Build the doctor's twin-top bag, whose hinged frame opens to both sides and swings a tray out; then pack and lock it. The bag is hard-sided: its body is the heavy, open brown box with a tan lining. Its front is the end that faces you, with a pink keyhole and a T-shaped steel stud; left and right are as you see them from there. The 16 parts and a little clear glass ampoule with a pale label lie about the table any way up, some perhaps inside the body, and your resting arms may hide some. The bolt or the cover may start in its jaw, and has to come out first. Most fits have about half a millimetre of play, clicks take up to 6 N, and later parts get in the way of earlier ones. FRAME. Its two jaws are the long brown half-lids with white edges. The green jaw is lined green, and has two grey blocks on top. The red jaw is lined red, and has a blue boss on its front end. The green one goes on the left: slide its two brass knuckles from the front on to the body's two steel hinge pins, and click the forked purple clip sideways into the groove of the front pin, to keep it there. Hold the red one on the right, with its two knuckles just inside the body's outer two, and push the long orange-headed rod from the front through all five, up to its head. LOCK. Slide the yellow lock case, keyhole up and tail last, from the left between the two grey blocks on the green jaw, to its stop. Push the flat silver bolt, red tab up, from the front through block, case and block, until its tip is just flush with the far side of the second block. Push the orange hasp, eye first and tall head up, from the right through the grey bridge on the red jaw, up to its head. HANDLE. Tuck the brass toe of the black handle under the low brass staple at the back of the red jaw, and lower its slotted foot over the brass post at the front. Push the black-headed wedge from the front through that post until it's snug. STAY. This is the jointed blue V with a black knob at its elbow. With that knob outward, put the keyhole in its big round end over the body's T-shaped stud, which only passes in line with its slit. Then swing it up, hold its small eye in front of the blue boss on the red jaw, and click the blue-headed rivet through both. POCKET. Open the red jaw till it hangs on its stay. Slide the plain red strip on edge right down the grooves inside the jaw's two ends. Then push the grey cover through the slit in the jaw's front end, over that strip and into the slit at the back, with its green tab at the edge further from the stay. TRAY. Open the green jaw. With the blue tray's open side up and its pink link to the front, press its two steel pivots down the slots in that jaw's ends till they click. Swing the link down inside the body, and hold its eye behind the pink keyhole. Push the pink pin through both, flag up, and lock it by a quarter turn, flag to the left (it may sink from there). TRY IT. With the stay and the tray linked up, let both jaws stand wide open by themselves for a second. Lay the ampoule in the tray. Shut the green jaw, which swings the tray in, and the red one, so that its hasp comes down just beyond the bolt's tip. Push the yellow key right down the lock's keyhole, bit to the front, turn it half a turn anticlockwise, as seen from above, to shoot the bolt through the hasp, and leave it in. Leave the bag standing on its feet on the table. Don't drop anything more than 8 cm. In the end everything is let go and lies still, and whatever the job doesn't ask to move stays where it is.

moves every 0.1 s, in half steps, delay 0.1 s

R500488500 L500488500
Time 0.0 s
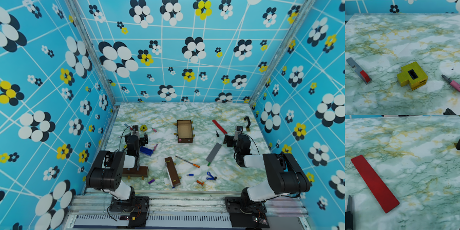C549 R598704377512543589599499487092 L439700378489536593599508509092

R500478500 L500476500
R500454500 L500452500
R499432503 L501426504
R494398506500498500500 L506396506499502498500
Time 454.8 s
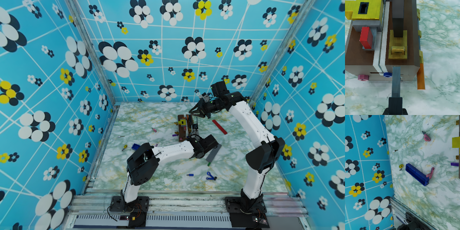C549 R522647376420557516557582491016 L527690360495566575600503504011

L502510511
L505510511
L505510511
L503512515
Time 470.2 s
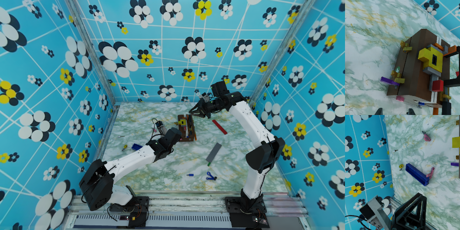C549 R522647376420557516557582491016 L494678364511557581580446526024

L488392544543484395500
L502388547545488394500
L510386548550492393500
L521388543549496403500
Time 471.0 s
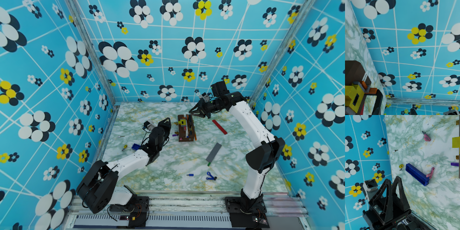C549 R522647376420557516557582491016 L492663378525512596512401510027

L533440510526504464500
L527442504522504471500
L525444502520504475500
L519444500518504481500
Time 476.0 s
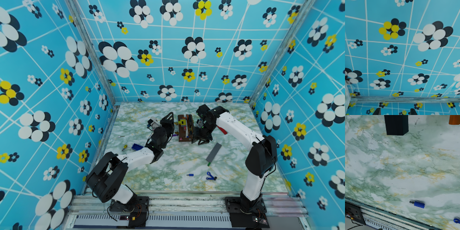C549 R531685348462591484593537496039 L498655381527494596491400496027

R552550433487476466500
R549542437488478467500
R553542432487476466500
R559542430487474466500
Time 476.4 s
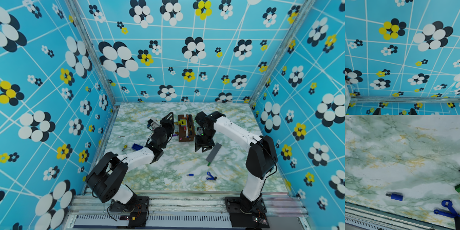C549 R536692340476594477597525504040 L498655381527494596491400496027

R556536437486478468500
R556534439485478469500
R553528446487478473500
R554528443487478473500
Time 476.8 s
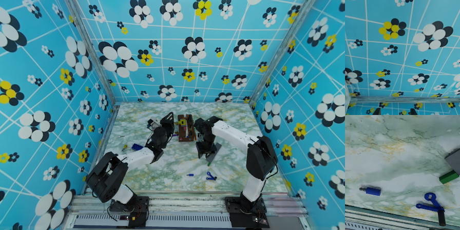C549 R542698333490595471598514512040 L498655381527494596491400496027

R545518452489482476500
R540512459489484479500
R536510464490486481500
R538512463490488481500
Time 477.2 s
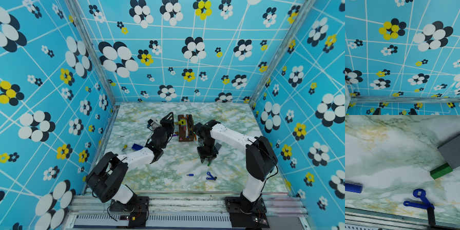C549 R546702328498595468598508518040 L498655381527494596491400496027

R537512461488488482500
R531508468490490485500
R527508475491492487500
R523510477492494488500
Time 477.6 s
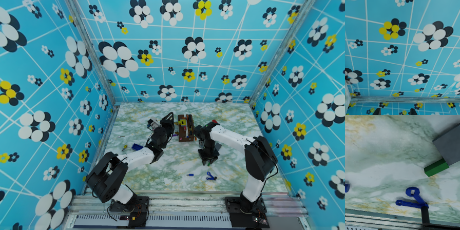C549 R548704326503594466598505521040 L498655381527494596491400497027

R520514480492494488500
R518516481493494490500
R517512482495494489500
R517510482493494490500
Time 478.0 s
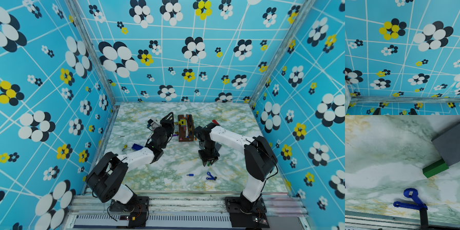C549 R549705325503594466598504522040 L498655381527494596491400497027

R517506482493494490500
R518504483493496490500
R520504482492496488500
R518504481492496488500
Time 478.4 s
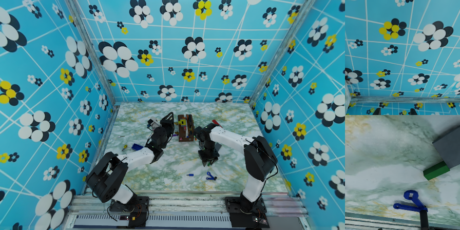C549 R549706326503594466597504522040 L498655381527494596491400497027

R518504481492496488500
R518504481492496488500
R518504481492496488500
R518504481492496488500
R517504482493496490500
R515502486493498493500
R510500489494498494500
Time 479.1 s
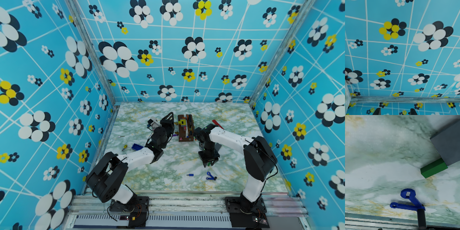C549 R550706324506594465597502524040 L498655381527494596491400497027

R507500493495500496500
R507500493495500496500
R506500494
R506500494
R506500494
R506500494
R506502494
R506502494
R506500494
R506500494
R506502494
R506500494
R506510491
R506520487
R508538480
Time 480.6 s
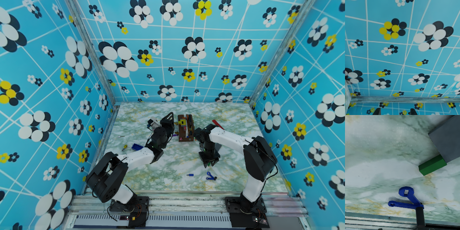C549 R551706323508593464597501524040 L498655381527494596491400497027

R505548482
R500542488
R495536496
R492532498
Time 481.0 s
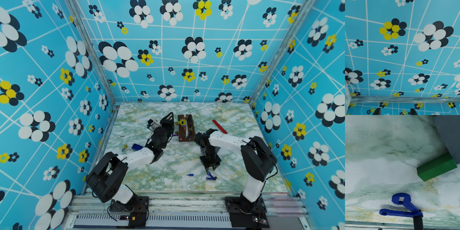C549 R553712319510592462597500525040 L498655381527494596491400497027

R493532497504500502500
R495528496
R494524499
R494522499
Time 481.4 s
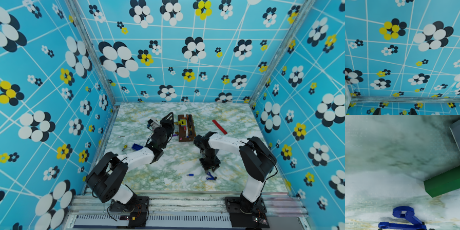C549 R553716318510593463597500526040 L498655381527494596491400497027

R496522498
R498524497
R498520497
R496514498
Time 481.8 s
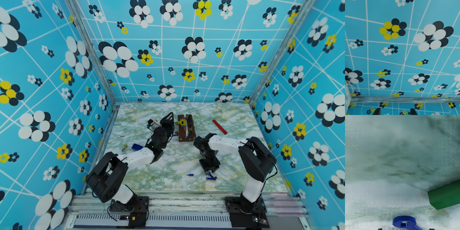C549 R553719318509593465597501526040 L498655381527494596491400497027

R497512499
R499510498
R499510498
R498508497
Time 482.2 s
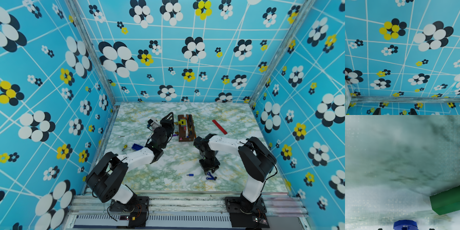C549 R553719318509593465596501526040 L498655381527494596491400497027

R499508496
R499508496
R501508497
R501508497
R499508498
R499508498
R499508498
R499508498
R499508498
R499506498
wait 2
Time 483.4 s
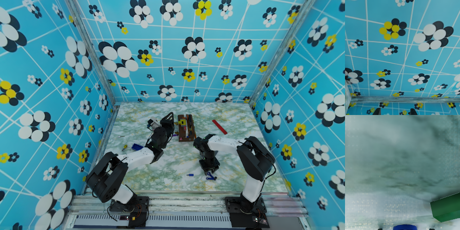C549 R553720318509593464597500526040 L498655381527494596491400497027

hold
R500500500500502500495
R501500502500502500495
R501500502500502500490
R501500502500502500490
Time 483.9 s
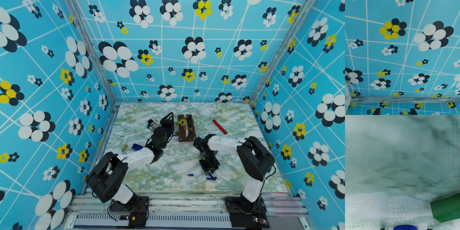C549 R553720318509593464597500525034 L498655381527494596491400497027

R501500502500502500490
R503500501500502500490
R503500501500500500490
R503500501500500500490
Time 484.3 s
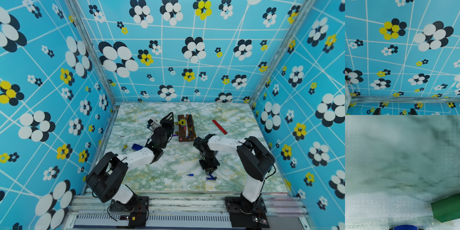C549 R552720318509593464597500525021 L498655381527494596491400497027

R503500501500500500495
R503500501500500500495
R503500501500500500495
R503500501500500500505
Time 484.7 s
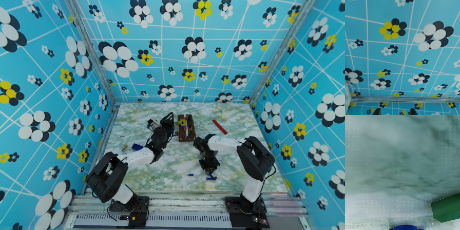C549 R553720318509593464597500525021 L498655381527494596491400497027

R503488501 L501500502
R500476500 L503500501
R508456502 L506500501
R513436506501502502500 L510500501
R536430522508502509500 L514500503
R556434535515502512500 L515498505
R574444540518500512500 L514498507
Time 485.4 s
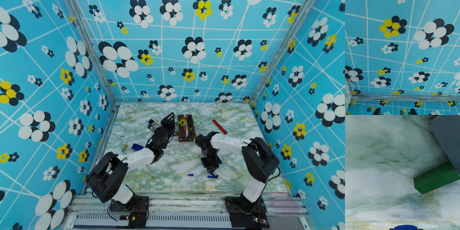C549 R555714320506594465598502522021 L499655380529494596491400497027

R573454545520496513500 L515498509
R566458550523492516500 L518496510
R555460555525492517500 L518494510
R543456562529492519500 L518494510
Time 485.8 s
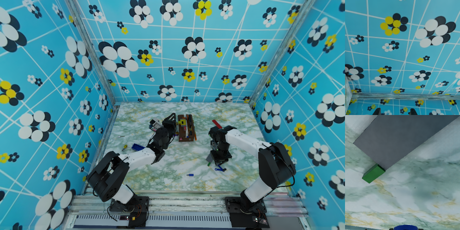C549 R566708328497597475598507517021 L501655380529495596491400497027

R532452575534492523500 L517496511
R522452577536492522500 L517496511
R511442586540494524500 L517496511
R502436590541494526500 L518494510
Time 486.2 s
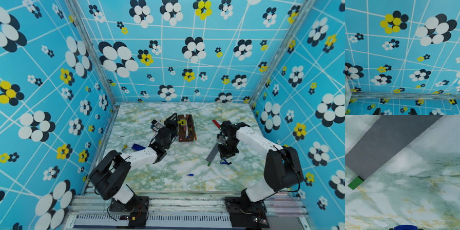C549 R574703338489599488598513518021 L504655380529495596491400497027

R495436584539494527500 L515496509
R489430586542496527500 L515496509
R482424586542496527500 L515496509
R478422584541498526500 L518494510
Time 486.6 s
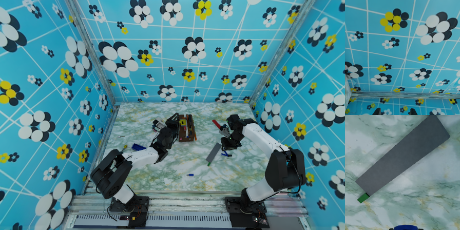C549 R575697347480598500596519519021 L505655380529495596491400497027

R473416587544498526500 L518496510
R469416585542498527500 L517496508
R468416583542500527500 L515496509
R461410583542500527500 L517496508
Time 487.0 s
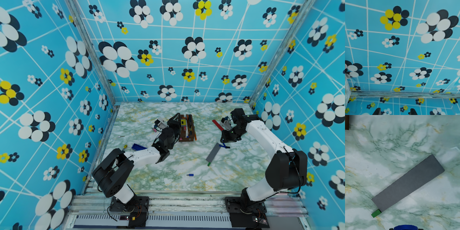C549 R573689357471595514594526521021 L508655379529495596491400497027

R453408581544500526500 L517496508
R448404582542500527500 L517496508
R445404579542502527500 L517496508
R437400579542502527500 L517494508
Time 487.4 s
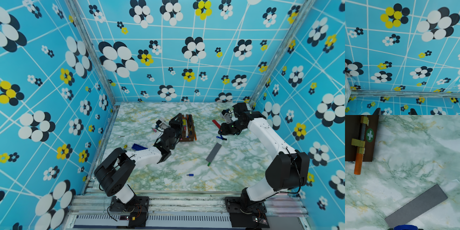C549 R568679368462587531592532524021 L510655379529495596491400497027

R433402577542502527500 L517496508
R450420562534502523500 L513496508
R449420560534502523500 L513496508
R444414561534502523500 L515496509
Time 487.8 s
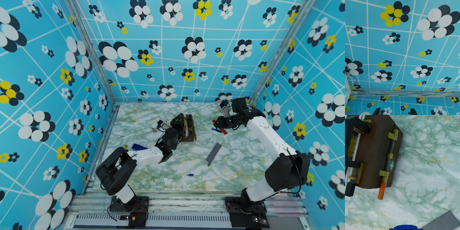C549 R562672375456580540590536527021 L511655379529495596491400497027

R431400567538500525500 L519494507
R444412556533500521500 L515496509
R444412553533502521500 L513496508
R440410551534502523500 L514496510
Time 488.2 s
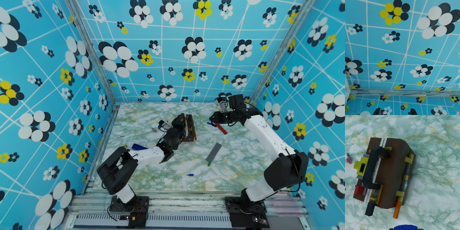C549 R555664380451573548587539529021 L513655379529495596491400497027

R427398557539502522500 L517496508
R445410551535502520500 L517496508
R446406552536504519500 L515498509
R445406551536506519500 L514498510
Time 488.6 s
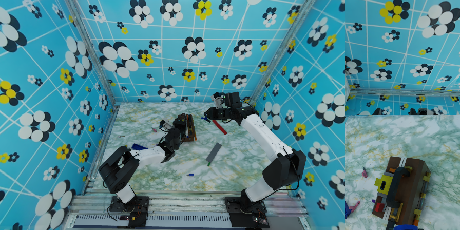C549 R546658384446565554584543533021 L515655379529495596491400497027

R430396553539506520500 L517498511
R443406545535504517500 L514496510
R445404543535506517500 L512496514
R441404541534506519500 L509496518
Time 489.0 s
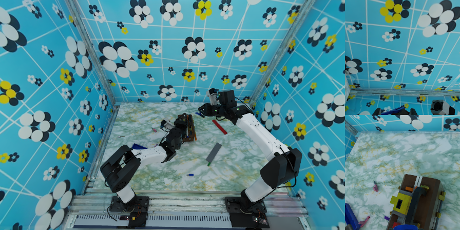C549 R538651388444557560582544536021 L516655379529495596491400497027

R423396543538506521500 L508498523503496501500
R442408536534504519500 L506498520
R441416534531506518500 L506498520
R443420533531508518500 L505494518
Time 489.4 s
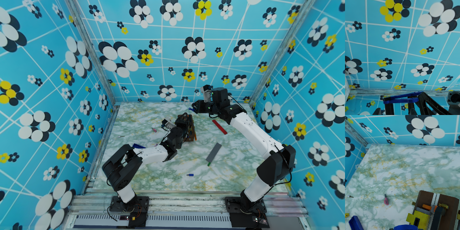C549 R527646392441549565580545539021 L517656380529495596492400497027

R435420533531506518500 L504492521
R440424525528504517500 L503496519
R463438524527506516500 L502498521
R479450523524506515500 L500498522
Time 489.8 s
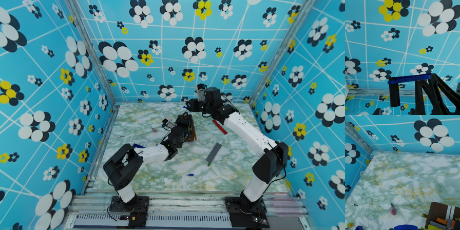C549 R519644393441545567580545540021 L518655381529494596491400497027

R486460519523504513500 L500496522
R487472516519504511500 L499496520
R486470512517502511500 L498498518
R488466510518502512500 L498500518
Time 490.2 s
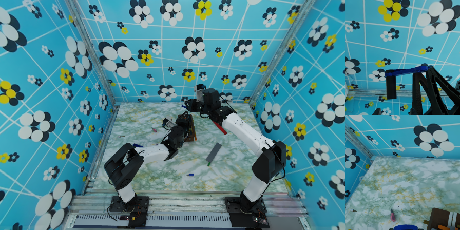C549 R518645395442542570580545540021 L519655382529494596491400497027

R488468510517500511500 L499500520
R489474509517500511500 L499500517
R491468508518500510500 L499498513
R491464508518500510500 L499498510
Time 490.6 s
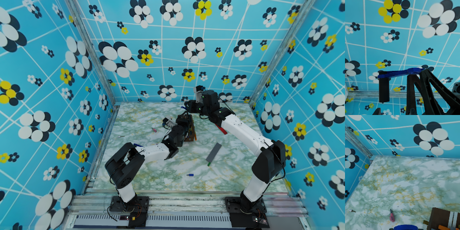C549 R518648395442542570580546540021 L518655383528494596491400496027

R491456508518500510500 L499498510
R491448508519500511500 L499498510
R491448508518500510500 L499498510
R492450505517500511500 L499498510
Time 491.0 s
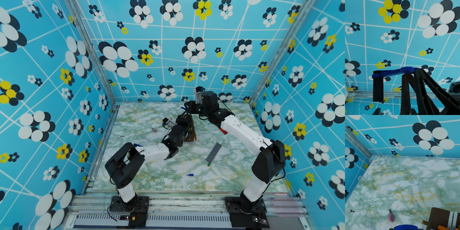C549 R518649395441541570580546540021 L518655383528494596491400496027

R492452505517500511500 L499498510
R492452505517500511500 L500498507
R492452505517500511500 L501498504
R492452505515500509500
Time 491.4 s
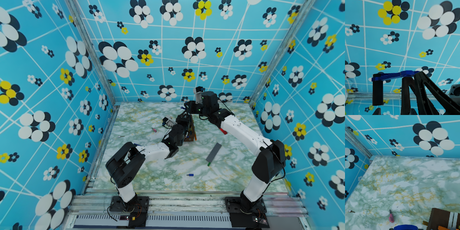C549 R518649395441541570580546540021 L518655384527494596492400496027

R492450505515500509500
R493454504515500509500
R493454504515500509500
R493456504514500507500
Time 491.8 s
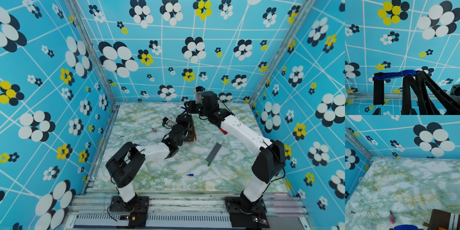C549 R517648396441540570579546540021 L518655384527494596492400496027

R493458504514500507500
R495458503513500508500
R495458503513500508500
R495458503513500508500
R495458503514500507500
R495458503514500507500
R495462503512500507500
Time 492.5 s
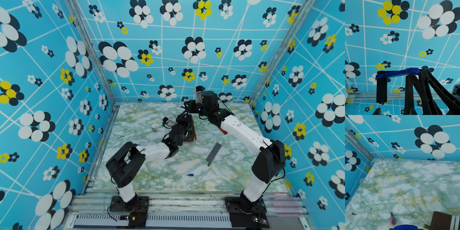C549 R517647396441538571579546541021 L518655384527494596492400496027

R496466501511500505500
R496468501511500505500
R496468501511500505500
R498468501509500503500
